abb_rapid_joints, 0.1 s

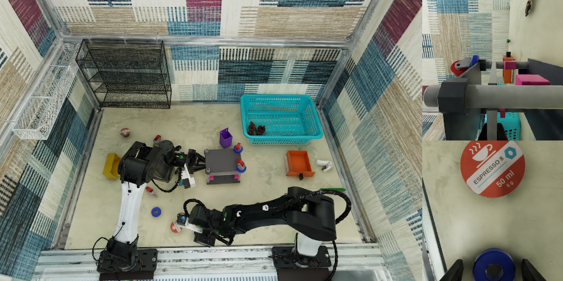R joints 77 99 50 -14 1 0, 90 58 16, 11 42 -90, 97 -25 0, 55. L joints -19 135 57 80 82 90, 342 16 81, -18 -98 0, 1 -1 -100, 6. Camera -168 33 982, 57 -3 -82, -2 -100 1
T_ROB_R: MoveAbsJ [76.6,99.4,49.8,-14.5,1.4,0.3], vmax, fine, tool0;
T_ROB_R: g_MoveTo 55.2;
T_ROB_L: MoveAbsJ [-18.5,135.3,57.4,79.9,82.2,89.7], vmax, fine, tool0;
T_ROB_L: g_MoveTo 5.6;

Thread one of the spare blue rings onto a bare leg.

T_ROB_R: MoveAbsJ [76.4,99.6,49.9,-14.3,1.4,-0.2], vmax, fine, tool0;
T_ROB_R: g_MoveTo 55.6;
T_ROB_L: g_MoveTo 0.0;
